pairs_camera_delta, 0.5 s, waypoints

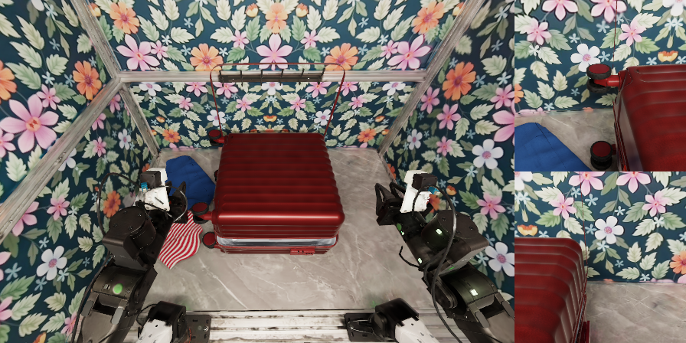R 328 41 552, -6 -69 72, 100 -5 5, 34. L -207 38 554, 8 -68 73, 100 6 -6, 34. Camera 805, 0 -63 -77

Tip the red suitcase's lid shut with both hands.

R: position x=+14 y=-6 z=-1 rotation rx=-2.1 ry=-0.8 rz=-1.9 grip=-1 | L: position x=-16 y=-3 z=-4 rotation rx=-1.4 ry=+0.6 rz=+1.3 grip=+1
